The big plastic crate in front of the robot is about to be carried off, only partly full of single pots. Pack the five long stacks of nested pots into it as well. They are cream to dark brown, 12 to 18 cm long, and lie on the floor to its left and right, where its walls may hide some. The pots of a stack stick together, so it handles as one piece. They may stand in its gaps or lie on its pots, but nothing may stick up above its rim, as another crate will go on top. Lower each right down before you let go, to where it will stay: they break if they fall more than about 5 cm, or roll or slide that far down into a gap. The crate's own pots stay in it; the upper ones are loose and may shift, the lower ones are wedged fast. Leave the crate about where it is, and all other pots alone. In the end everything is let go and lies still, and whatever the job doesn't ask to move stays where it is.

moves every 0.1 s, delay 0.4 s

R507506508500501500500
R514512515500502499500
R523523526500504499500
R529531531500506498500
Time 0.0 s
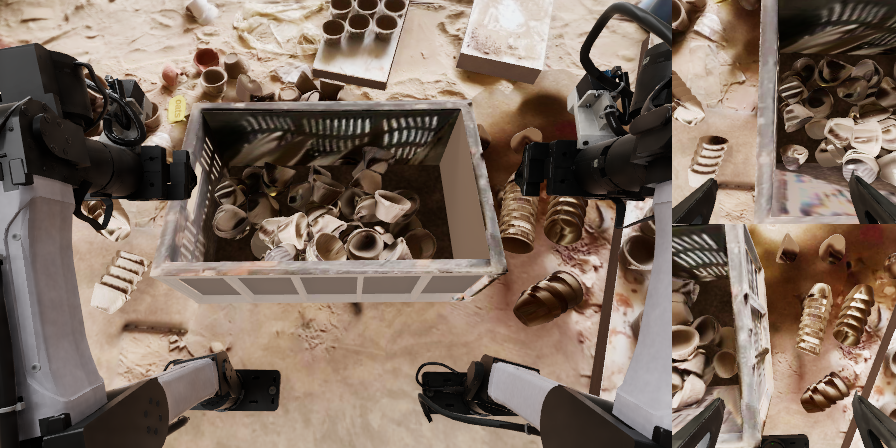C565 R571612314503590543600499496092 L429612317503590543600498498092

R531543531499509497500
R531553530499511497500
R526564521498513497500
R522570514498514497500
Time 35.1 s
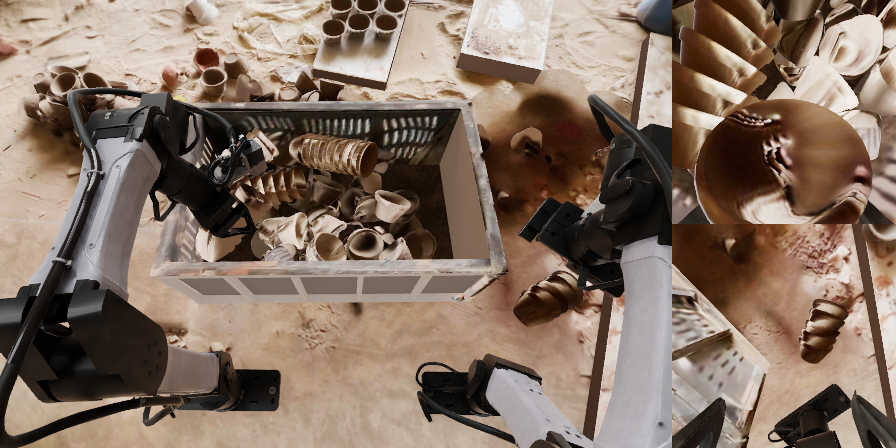C565 R579633291517597518574500432091 L451643317538593502560477424071

R507527494498503500500 L508491500505502495490
R504512496 L506495500503501497490
R502502498 L503499500
R502501500
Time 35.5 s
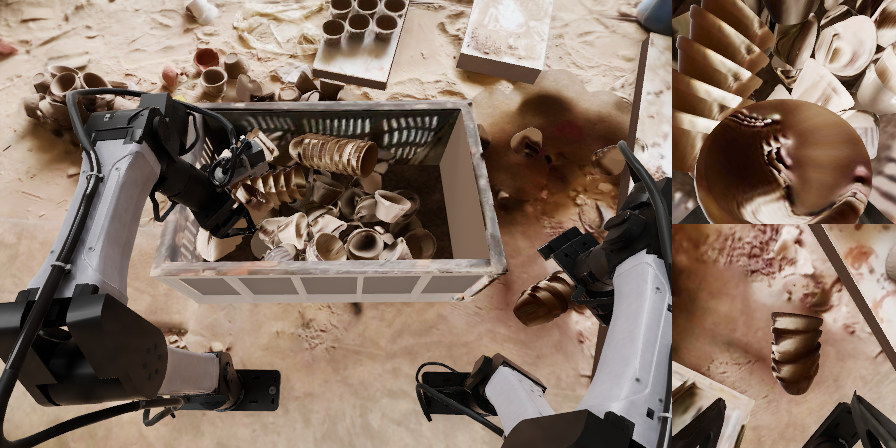C565 R590652286519598511552500414091 L452642317539592503558478422071

R502501500
hold
hold
hold
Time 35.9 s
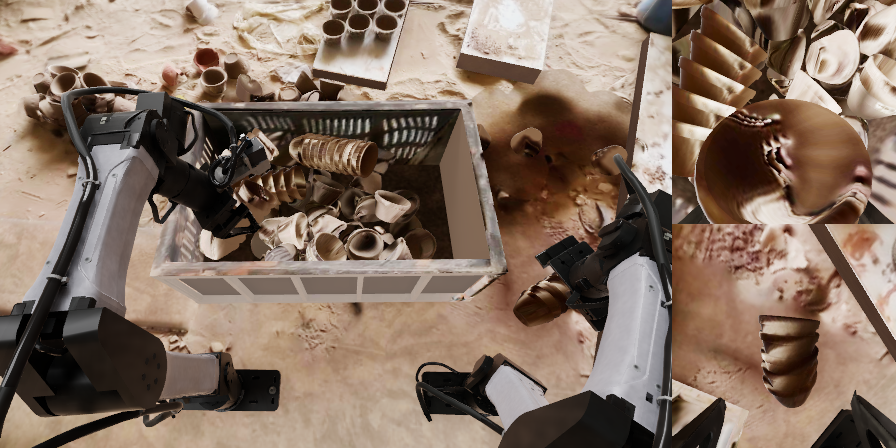C565 R591657285517598509549499413091 L453640316542590506556479420071

R501499499
R501498499
R501498499
hold
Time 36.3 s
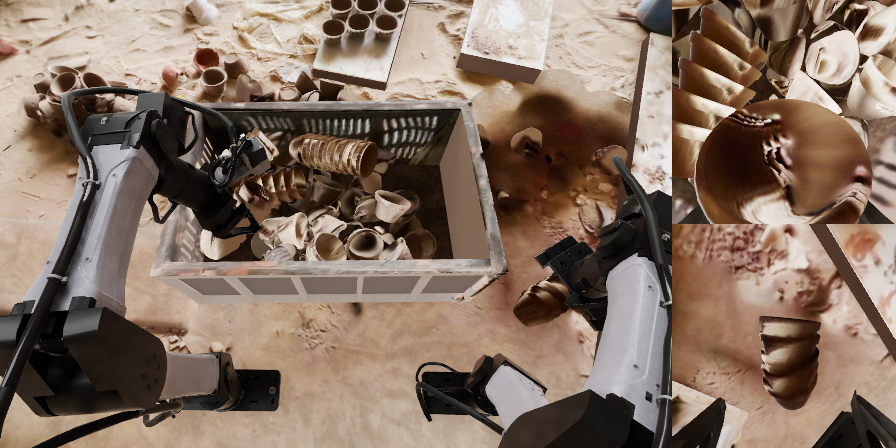C565 R591658285518598509550499413091 L454640317542590506556479420071

hold
hold
R501514500 L500511496
R502528500 L500522493499500499490
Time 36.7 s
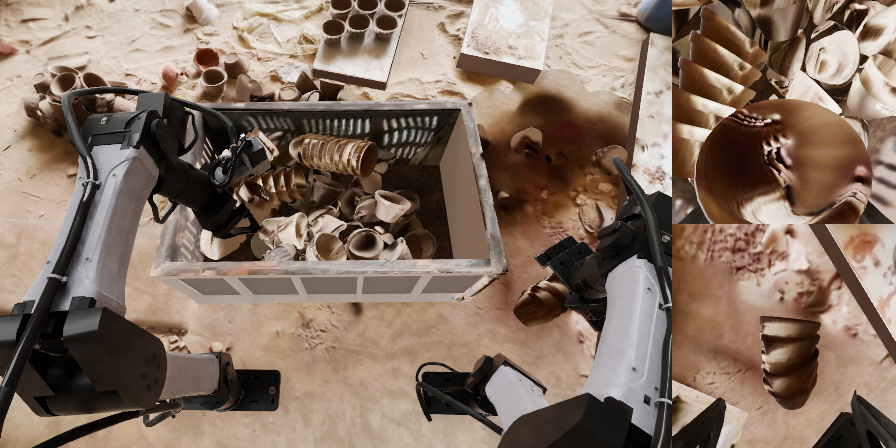C565 R591657285518598510550499414091 L454641317542590506556479420071

R500540497 L500528489
R499545496498501502500 L500528490
R498541496497501503500 L500521493
R497536496497500503500 L500516495499499499490
R497527497498500502500 L500512498
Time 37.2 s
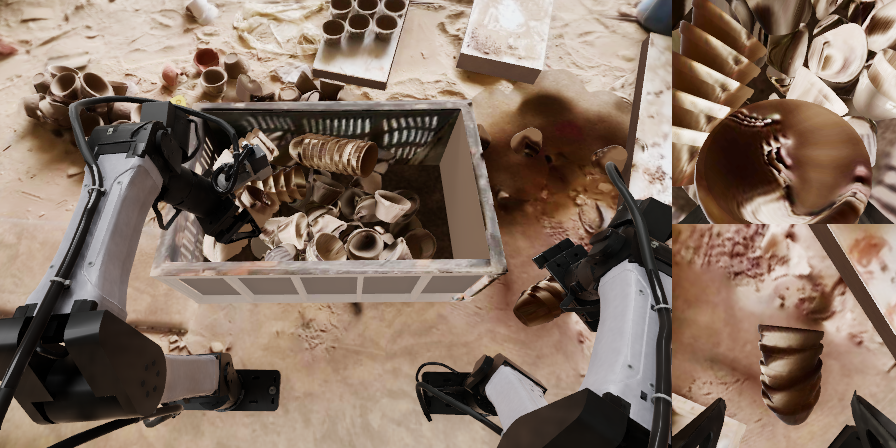C565 R592662286521597512550500413091 L454645315542590506556479420071

R497522498498500502500 L500510500
R497514498498500502500 L500506500
R497508498 L500503500
R498504499 L499502499
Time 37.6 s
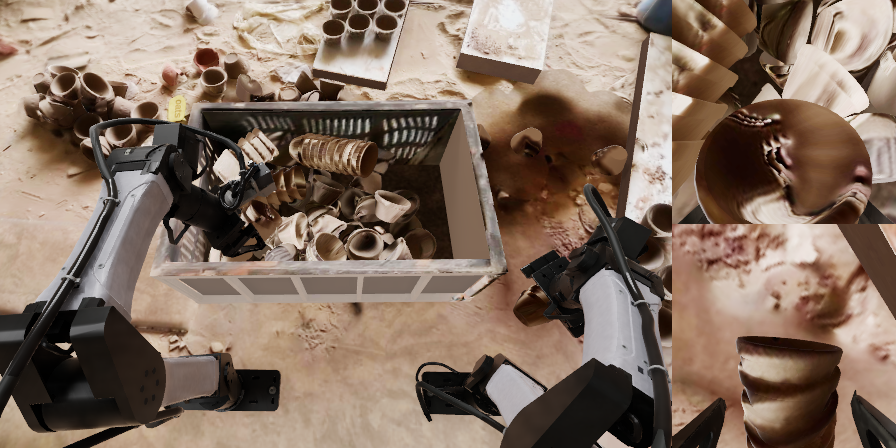C565 R592676285520597511550500413091 L454654313542590505556478420071

R498504499 L499502499
R498504500 L499502499
R498504500 L499502499
R498503500 L499502499
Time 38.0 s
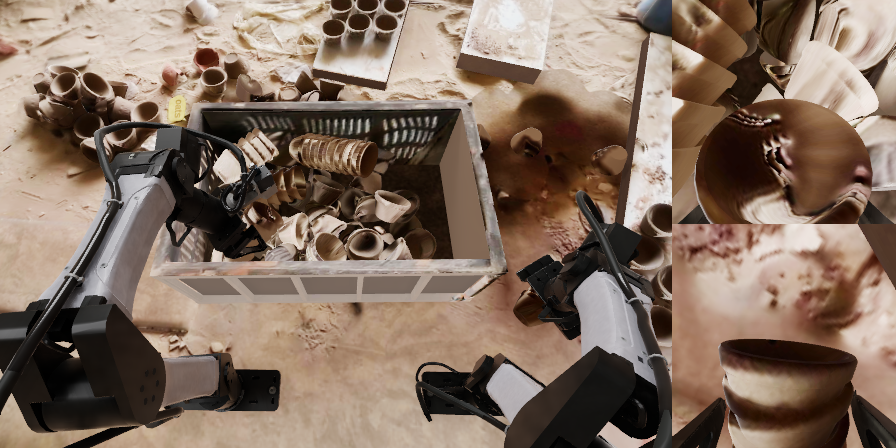C565 R592678285520597510550499413091 L454654313543590506556478420071

R499502500 L499502499
L499502499
L499502499
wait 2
R500500500500500500460 L500501500499500500514
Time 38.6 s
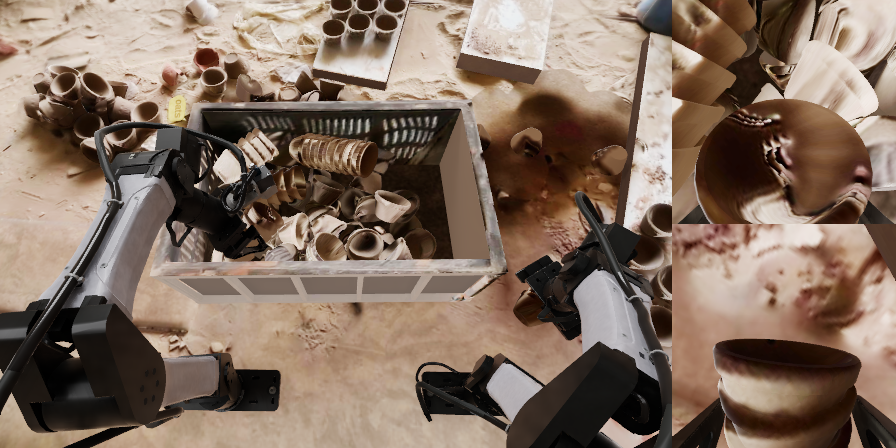C565 R592679285519598510550499413091 L454654313543590505556478420071

R499500500500500500460 L499501500499500500509
R500500500500500500460 L499501500500500500507
R500500499500500500460
R500500499500500500460
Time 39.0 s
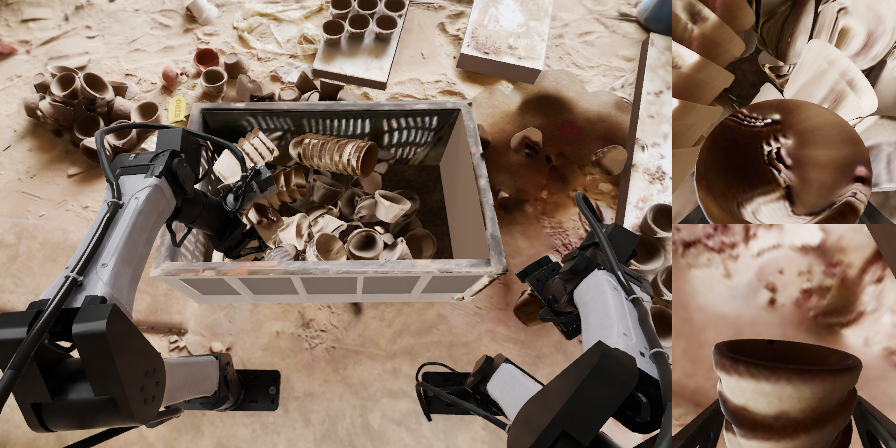C565 R592679285519598509550499413081 L454655313543590505556478420071

R499500500500500500460
hold
R501478505503500498490 L497483507501500501507
R503457510506500496490 L495465513503500501507
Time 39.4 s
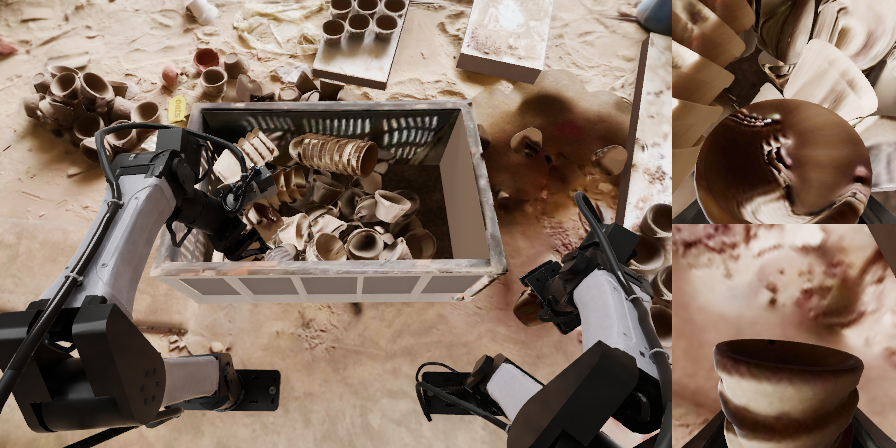C565 R592679285519598510550499413070 L454655313543590505556478420080

R501433513507500495490 L492444521506499501509
R502416520510500493490 L489433523507497502506
R498408519509501494490 L484440523508483507500
R495407515508501495490 L480451525509469511500
R490410517506502496490 L472466518506457515500
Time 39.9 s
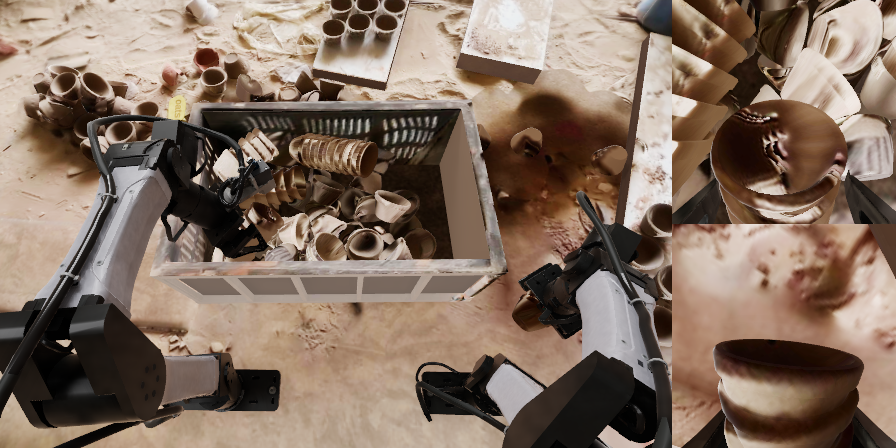C565 R590675282516598507550497413070 L454648314544590504556477421087

R485414520504502497490 L467470515505451517500
R472421525511504496490 L458479516503449520500
R462426527520506495490 L450487518501448521500
R446440530524508500490 L447494517500462516500
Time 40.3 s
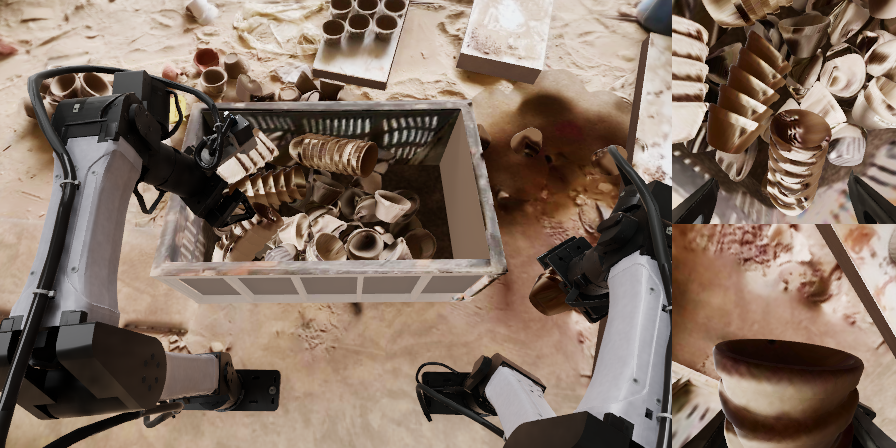C565 R587648285517598509551499414070 L450631321537591517570485430091

R437453531524511506490 L448498515500476511500
R431473532516513512490 L462498511501488508500
R429486532509515515490 L477494508502494506500
R428499533501516515490 L490491506503498505500
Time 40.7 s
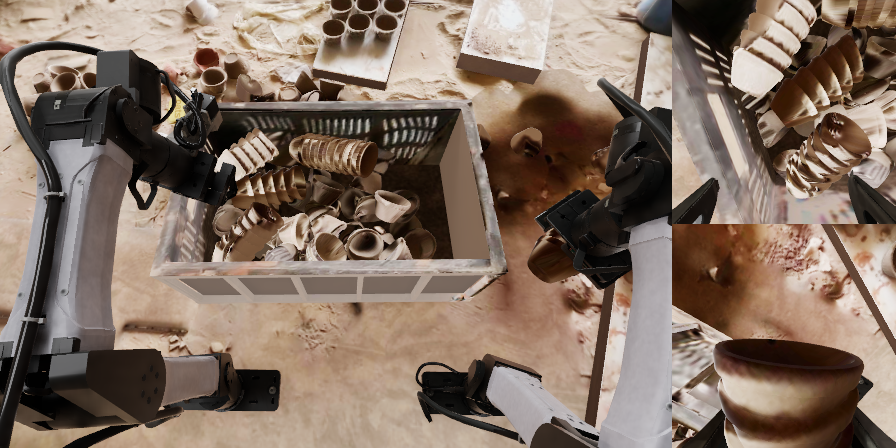C565 R575626294519597518555505416070 L439627325510595528595499469091

R426504533498516513490 L492492506503499504500
R425505533498516511490 L492493505503499504500
R424506533498515510490 L493493505503499504500
R423506532499514509490 L494494504502499503500
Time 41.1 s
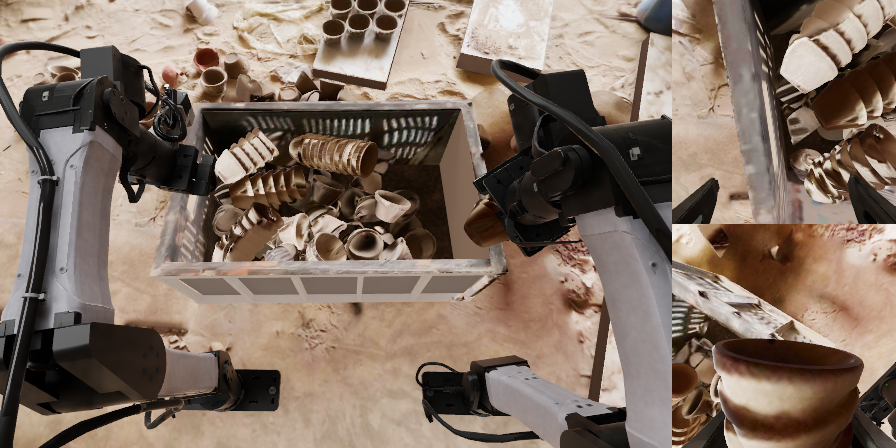C565 R551620305510595528552519417070 L430628327501596527598503483091

R422507531500512508490 L495496503
R429510524501510507490 L497498502
R437512518502509506490
R452510511503507504490
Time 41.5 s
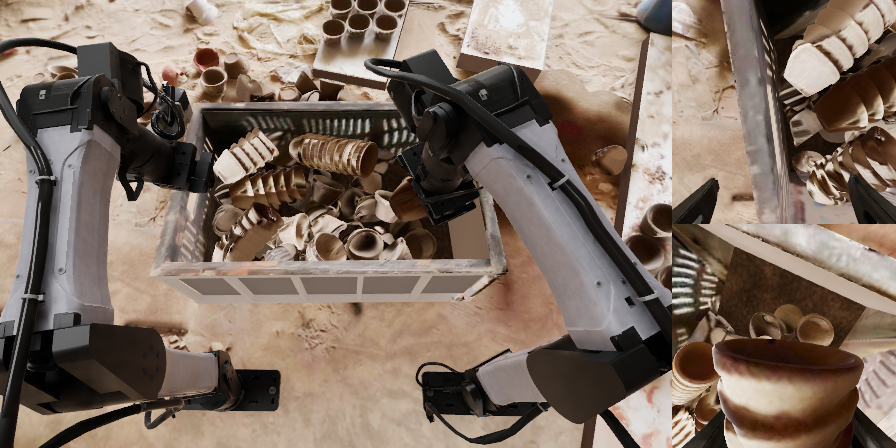C565 R523627318505598520541516410070 L429627328499596529598506483091

R461508508503505503490
R477500504503504502490
R487493504504503502490
R493488504505502503490
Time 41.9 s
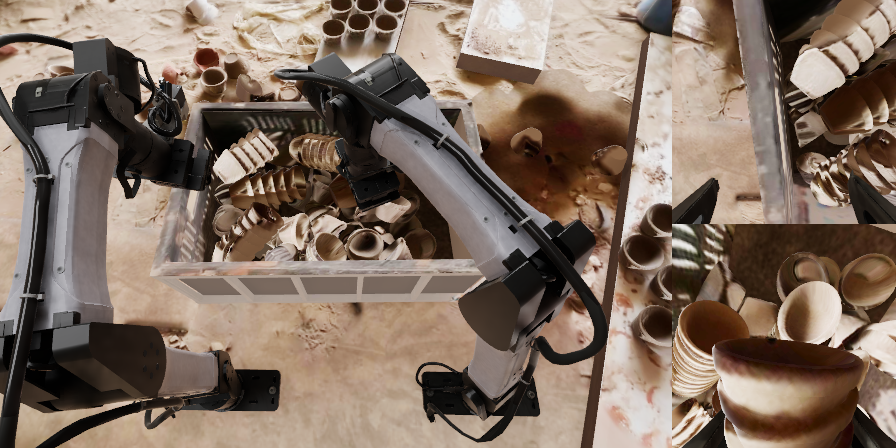C565 R503635324504598517536514408070 L428626329498596529598507484091

R495487504505501503490
R495487504505501502490
R496488503504501502490
R496489502504500501490
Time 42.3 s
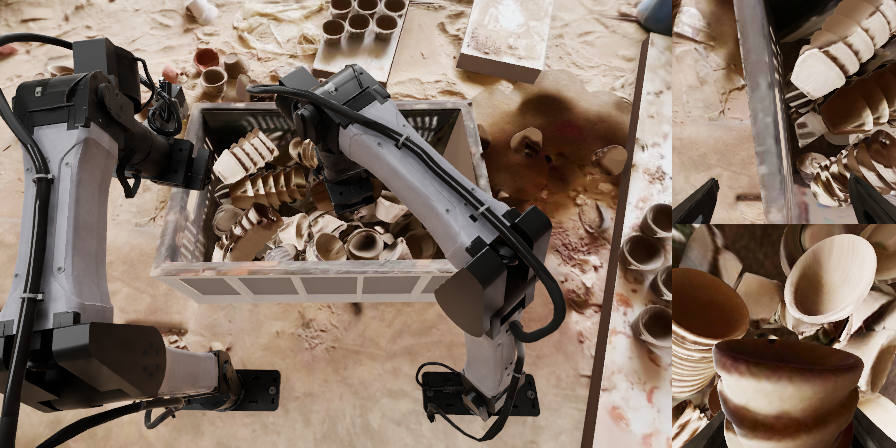C565 R497639325505599515533513406070 L428626329498596529598507484091

R499494501
R500496500
R501497500
R500498500
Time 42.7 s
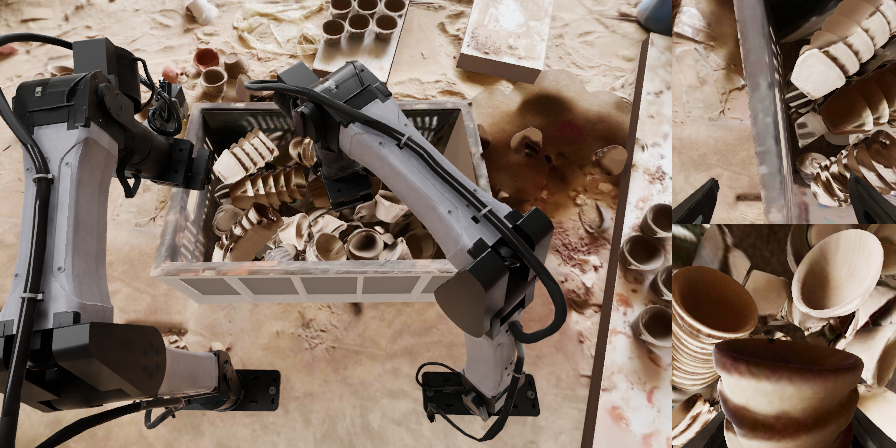C565 R496637326503598518531516406070 L428626329498596529598507484091

hold
hold
hold
R501509498
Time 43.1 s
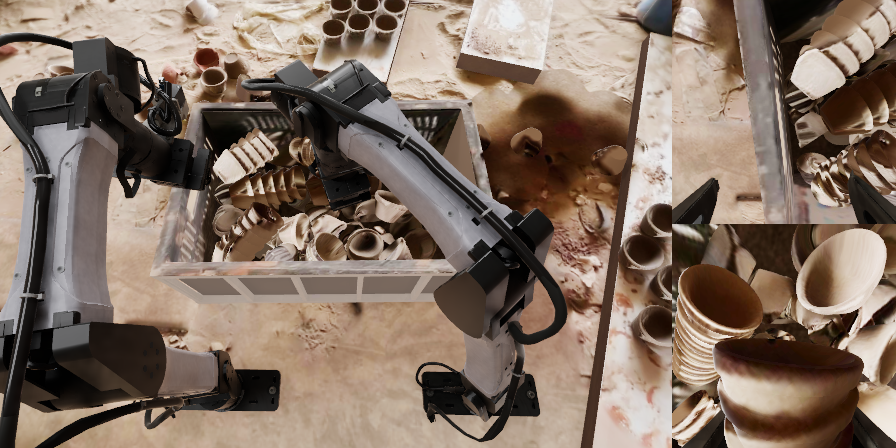C565 R495636326503598520531518407070 L428626329498596529598507484091

R501519497499500501490
R503528494
R505529491497500500490
R505524491
R504519491
R503514492
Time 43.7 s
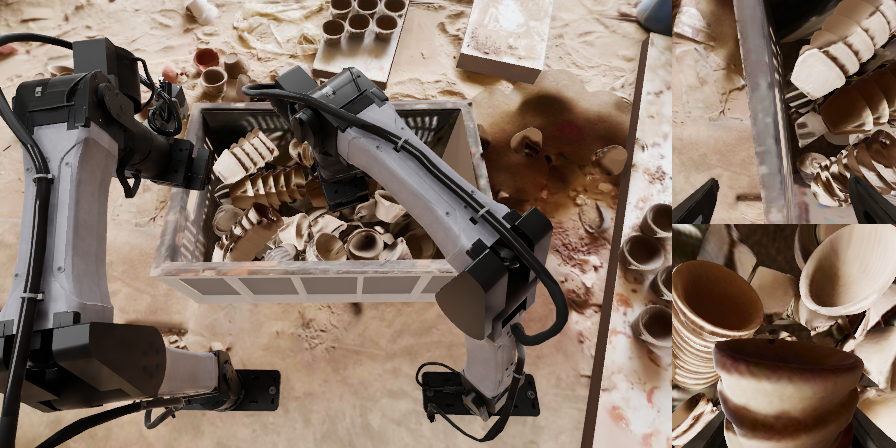C565 R495640327503598520532518407070 L428626329498596529598507484091

R502511493
R501508494
R501507495
R501504495
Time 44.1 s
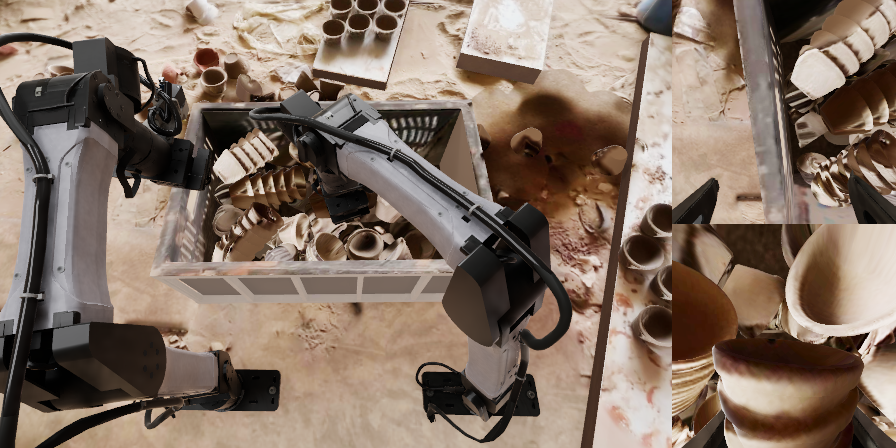C565 R495649326504598519532517407070 L428626329498596529598507484091

R501503495
R501503495
R501503495
R501503495
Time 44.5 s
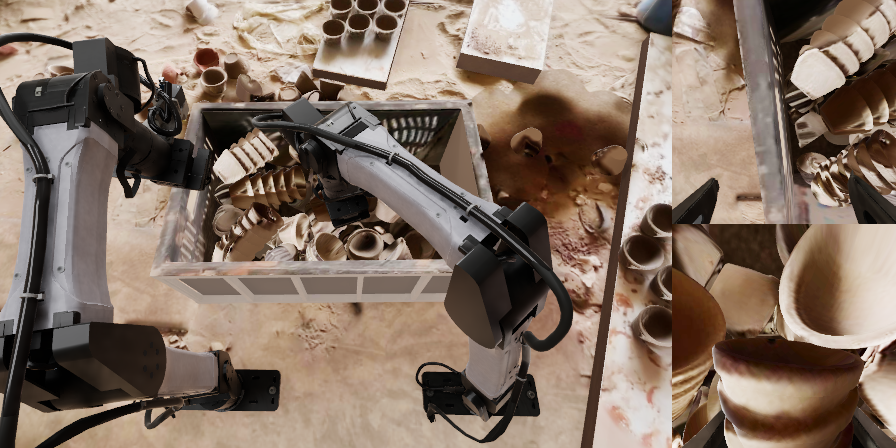C565 R496652326504598519532517407070 L428626329498596529598507484091

R501503495
R500503496
R500503496
R500503496497500501490
R500502496497500501490
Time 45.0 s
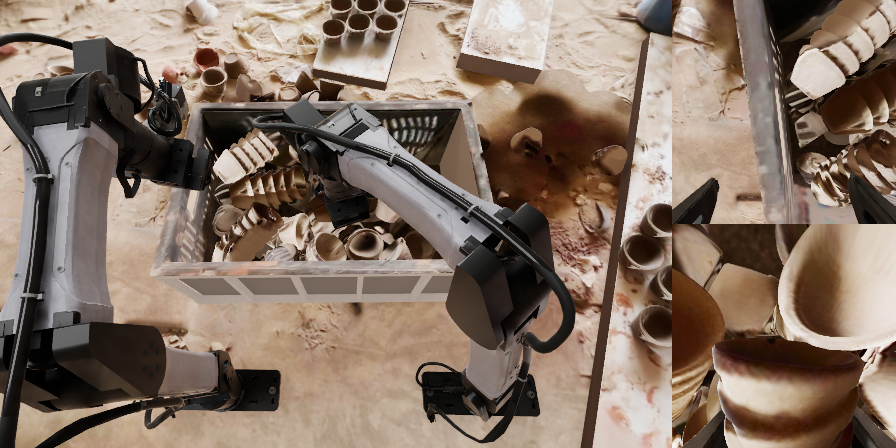C565 R496652325503598520531518407070 L428626329498596529598507484091

R500502497
R500502497
R500502497
R500502498
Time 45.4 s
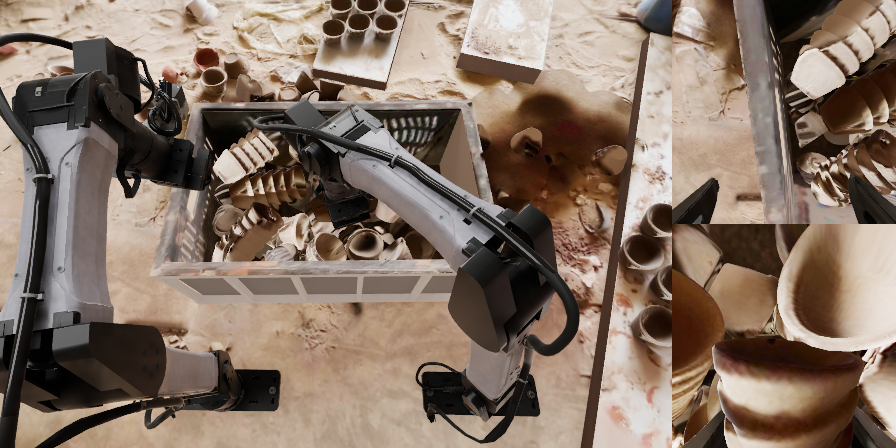C565 R496652325503598520531518407070 L428626329498596529598507484091

R500502498
R500502498
R500501498
R499501498
R499501498
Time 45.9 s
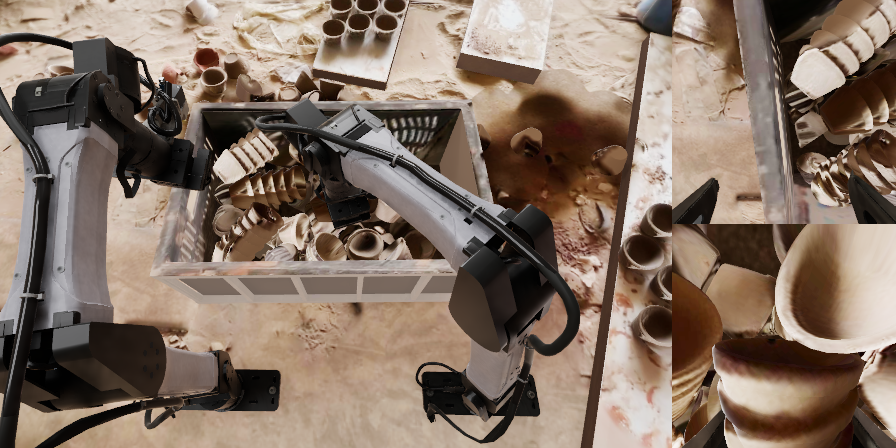C565 R496652325502598519530518406070 L428626329498596529598507484091

R499501498
R499501498
R499501498
R500501498
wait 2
R499501498499499499514
R499501499499499499509
R499501499499499500508
R498500503
R498500503
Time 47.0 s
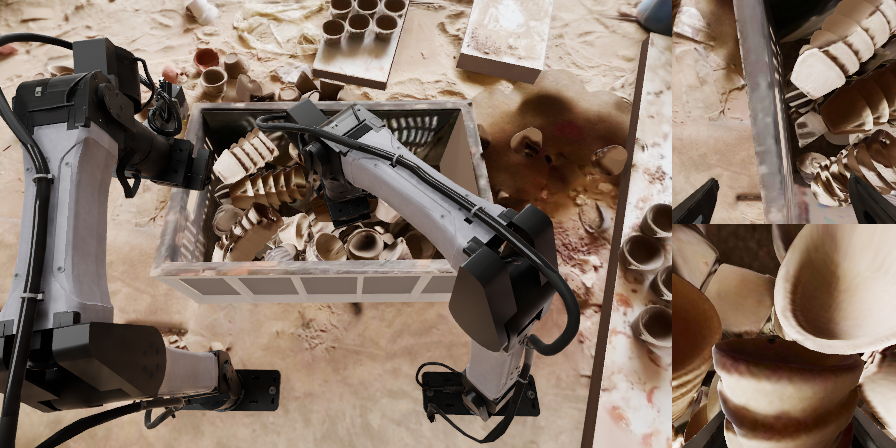C565 R496652325502598519530518406070 L428626329498596529598507484091

R498500503
R497483504503500501507
R496466504505500503507
R497447503506501503509
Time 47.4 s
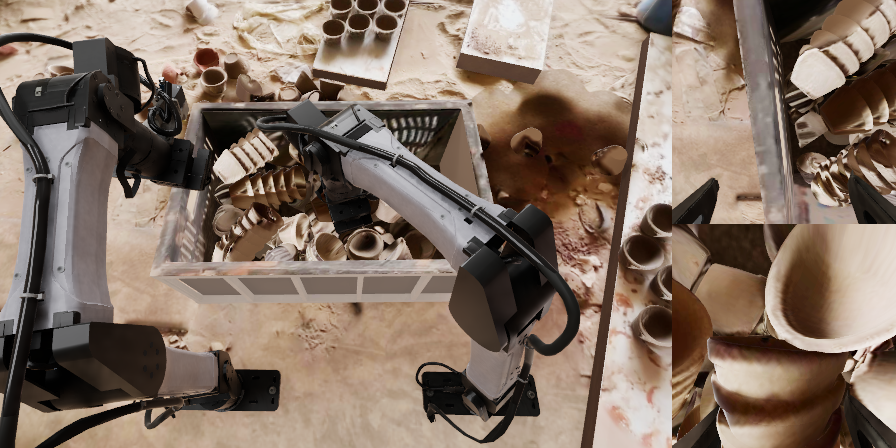C565 R496652324502599517531515406080 L428626329498596529598507484091

R501438503507502502505
R516439506509490500500
R529447508511479498500
R540465509510467494500
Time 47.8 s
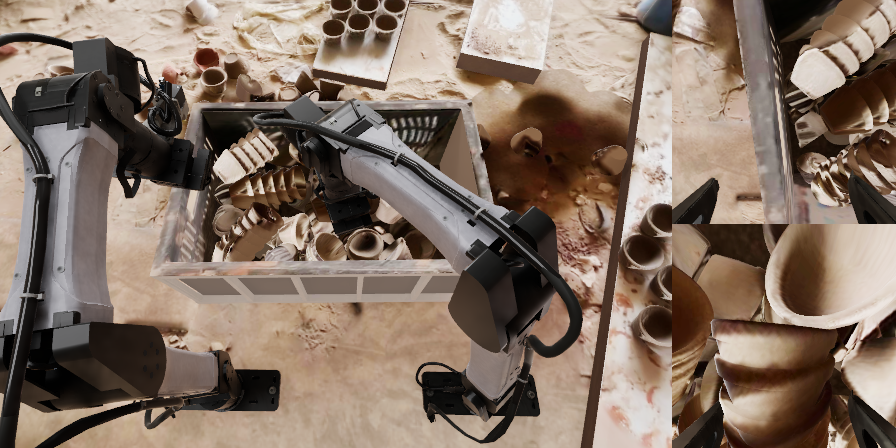C565 R495645321500599515533514407088 L428626329498596529598507484091

R546473512511460492500
R547483512511456490500
R544489513511454490500
R546492515511454491500
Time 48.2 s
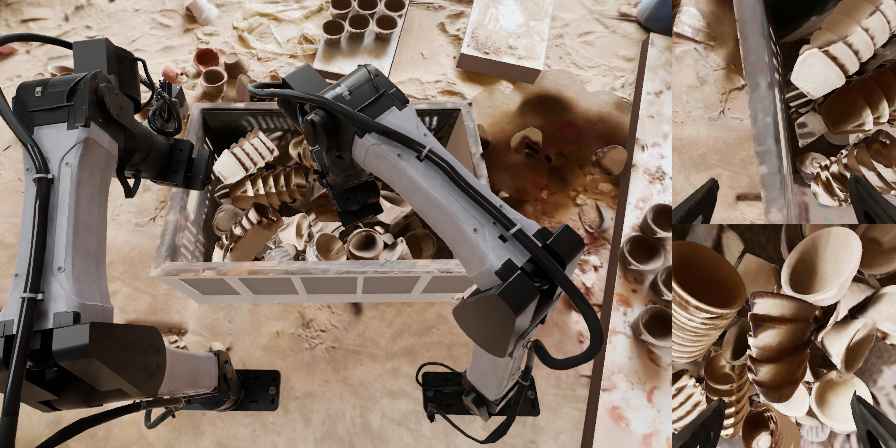C565 R499630320496598518549518415090 L428626329498596529598507484091

R549492515511455491500
R548496513508468493500
R544500511505480494500
R530501509503490495500
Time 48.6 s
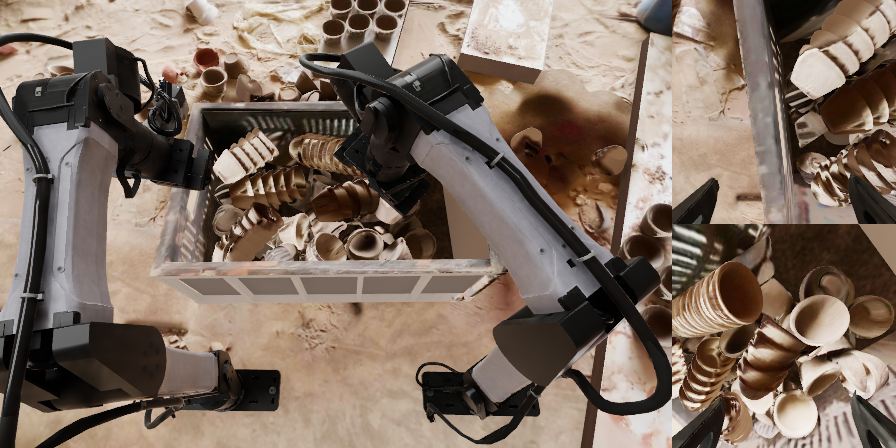C565 R511627321492597523578520441090 L428626329498596529598507484091

R518499507503496496500
R511497506504499497500
R511497506503502498500
R512497506503503498500
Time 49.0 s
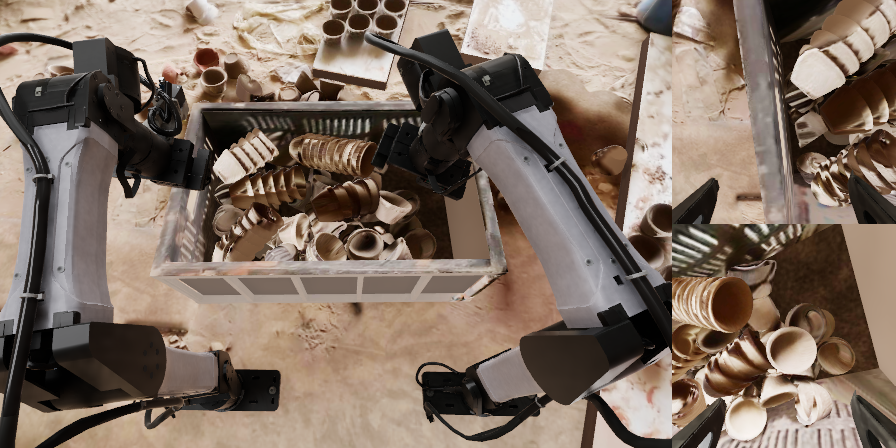C565 R524627324488596523593519469090 L428626329498596529598507484091

R512496507504504498500
R510496506503504498500
R508497503502503498500
R506498503502503498500
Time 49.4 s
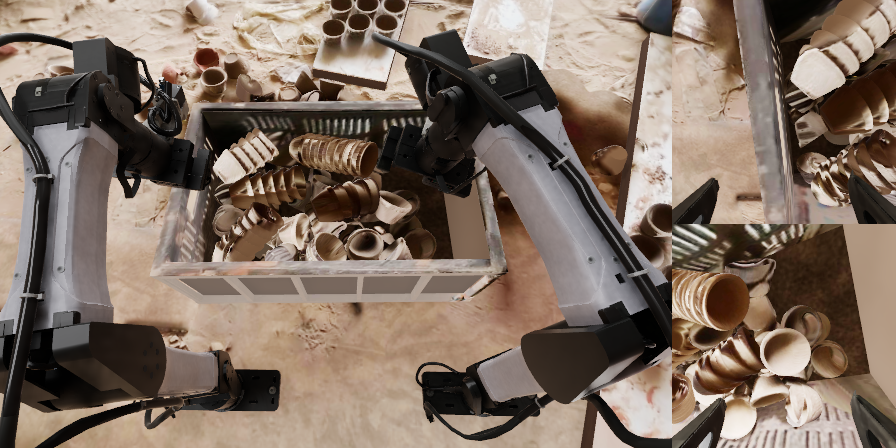C565 R525627324487597522595519474090 L428626329498596529598507484091

R504499502
R502499501
hold
hold
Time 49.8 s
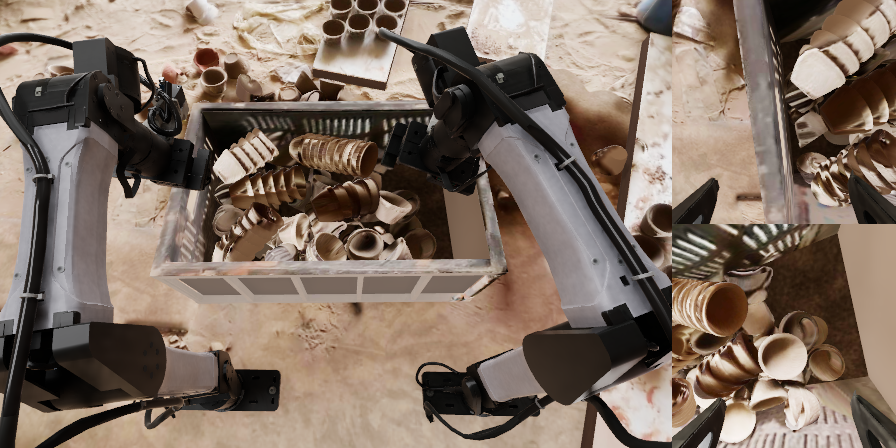C565 R527626325488596525594519473090 L428626329498596529598507484091

hold
hold
hold
hold
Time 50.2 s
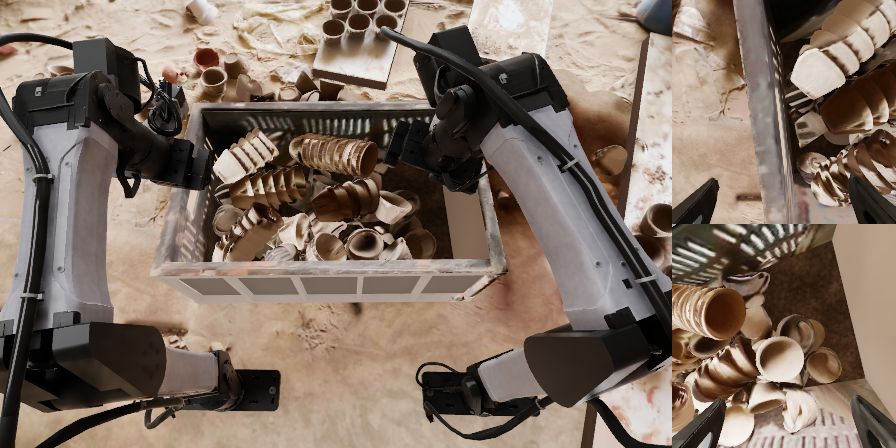C565 R528626326489596526594518472090 L428626329498596529598507484091

hold
hold
hold
hold
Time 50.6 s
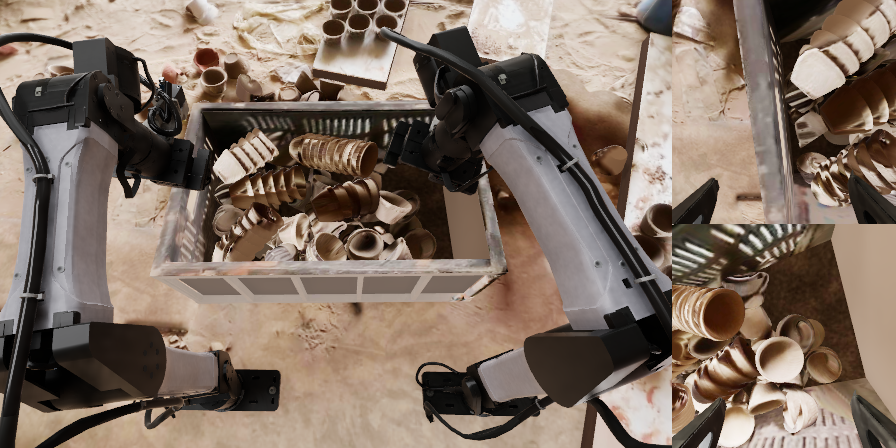C565 R528626326490596526594518472090 L428626329498596529598507484091

hold
hold
hold
hold
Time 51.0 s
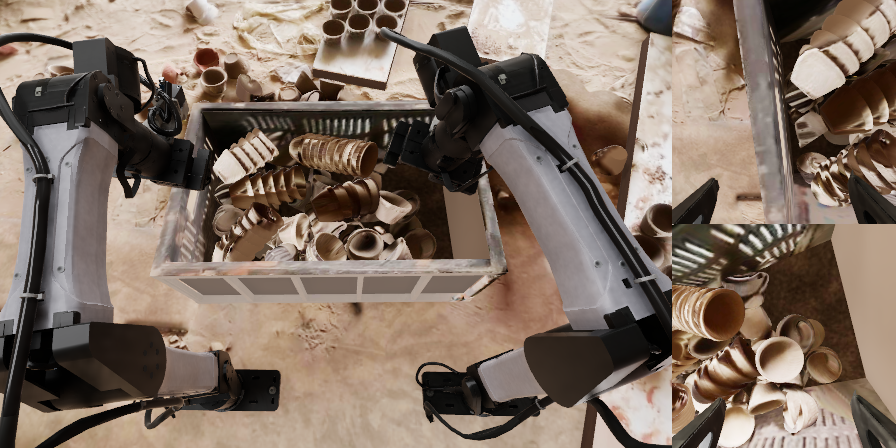C565 R528626326490596526594518472090 L428626329498596529598507484091

hold
hold
hold
hold
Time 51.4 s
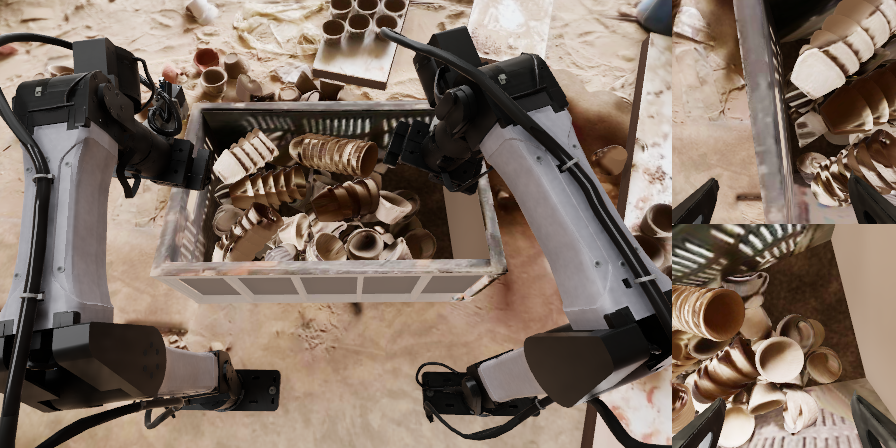C565 R528626326490596526594518472090 L428626329498596529598507484091

done
